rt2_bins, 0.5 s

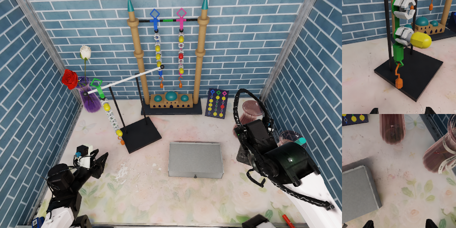R 214 -297 287, 57 -27 -78, -41 -91 2, 50. L 284 282 158, 91 -35 -21, -36 -93 0, 44. Camera -89 -39 847, 65 3 -76, 1 -100 -3

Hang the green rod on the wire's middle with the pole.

0 142 68 169 132 110 107 116 128 128 128 128 128 128 131
